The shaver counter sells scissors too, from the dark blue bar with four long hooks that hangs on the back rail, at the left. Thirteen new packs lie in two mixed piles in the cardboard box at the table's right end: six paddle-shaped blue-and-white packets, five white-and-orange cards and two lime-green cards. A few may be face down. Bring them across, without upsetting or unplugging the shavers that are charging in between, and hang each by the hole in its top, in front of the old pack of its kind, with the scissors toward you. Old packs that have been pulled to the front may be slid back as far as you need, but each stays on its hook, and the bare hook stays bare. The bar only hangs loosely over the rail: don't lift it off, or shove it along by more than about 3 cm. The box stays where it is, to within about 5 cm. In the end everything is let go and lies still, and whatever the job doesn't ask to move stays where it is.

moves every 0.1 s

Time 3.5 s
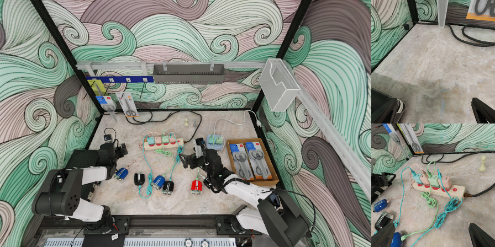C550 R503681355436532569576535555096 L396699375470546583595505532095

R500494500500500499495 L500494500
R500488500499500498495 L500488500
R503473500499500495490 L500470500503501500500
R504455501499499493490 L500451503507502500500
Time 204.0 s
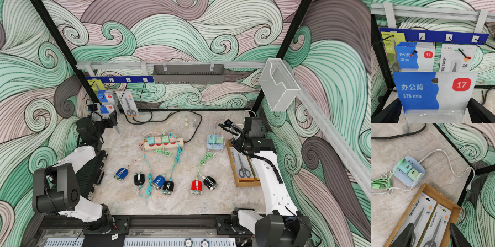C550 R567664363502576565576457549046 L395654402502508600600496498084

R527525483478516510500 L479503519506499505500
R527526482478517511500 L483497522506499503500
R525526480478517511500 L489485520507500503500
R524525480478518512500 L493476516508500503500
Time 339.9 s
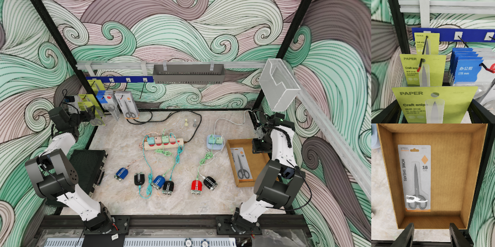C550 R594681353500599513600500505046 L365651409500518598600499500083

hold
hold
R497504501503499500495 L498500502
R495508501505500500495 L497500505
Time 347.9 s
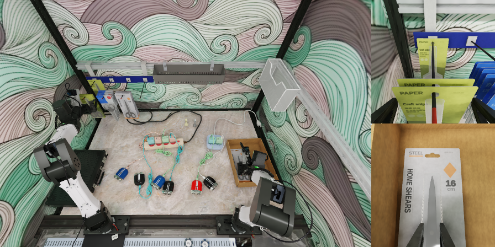C550 R582715351498582557600500503020 L360654425501516599600500499095

R501459507 L500502480
R500454509504498499500 L505495470
R497457505503497499500 L506482461503500500500
R496456504502496498500 L508476456505499500500
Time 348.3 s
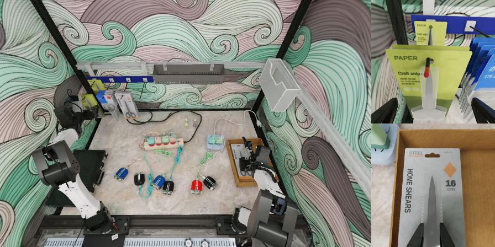C550 R582703352499581559600499504020 L362659417501520598600498499095

R493453506505493495500 L516473458506498497500
R491453507507491493500 L525477461506498494500
R490458507507490492500 L529483465504497491500
R491459508509490491500 L534484470504496489500
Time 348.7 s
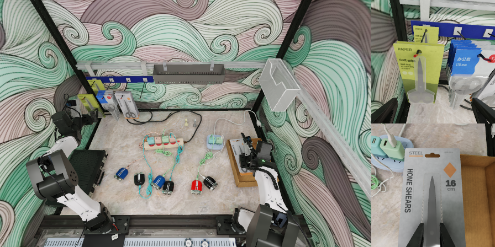C550 R579692353498578563599493511020 L368655406500518598600493501095

R491459510510489490500 L539484475504496487500
R491458510511489489500 L541485476504495486500
R494463510510491491500 L528487480503495488500
R494461511511491491500 L526488480503495488500
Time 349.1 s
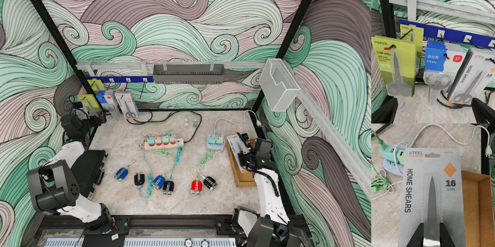C550 R576684354498574567597484520020 L382652401501515599598483502095

R492460511511491490500 L527490478503495487500
R489456513513489489500 L536493475503495485500
R492460512512491491500 L529491479503496488500
R492462512512491491500 L526489480503496487500
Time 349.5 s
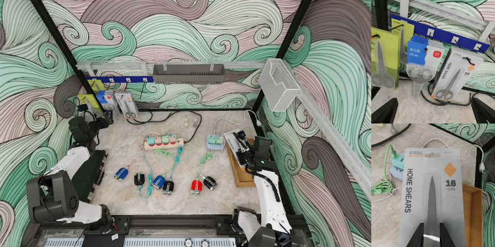C550 R572677355498569572593475527020 L393650396501514599596472503095

R490463512512490491500 L526491479503496486500
R485460513514488490500 L533494475502496484500
R489462512513491491500 L527496479502497487500
R487463514514491491500 L525495479502497487500
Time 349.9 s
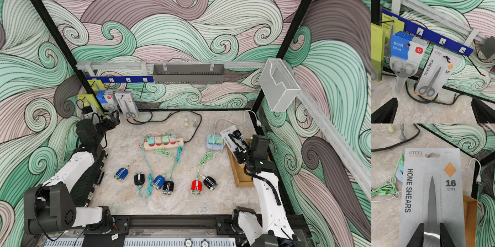C550 R568672356495566575588468535020 L404647392502511599592461502095

R485463516515490491500 L525498478501497485500
R481461518516488491500 L533499475500498484500
R486462517516490493500 L525499479500499486500
R485460517517490493500 L523500479500498486500
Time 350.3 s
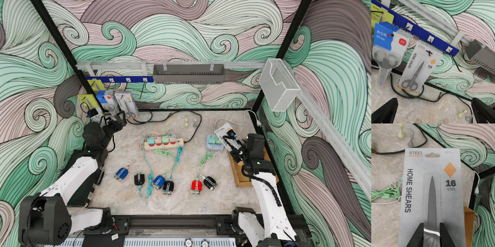C550 R563670358491562578582460542020 L416645387505508600586450499095

R483458518518490492500 L524504478499498485500
R478456519519488492500 L532504476498500484500
R483459517517491493500 L524502479499500486500
R484458517518491493500 L521502480499499486500
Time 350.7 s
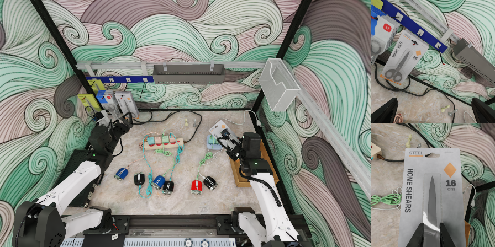C550 R557666360485557581574452547020 L427643382509506599579439496095

R482457518519491493500 L523505479498499485500
R477455519520489493500 L532504476498501483500
R482458517518491495500 L522503480498500486500
R482458517519491495500 L519503481498499486500
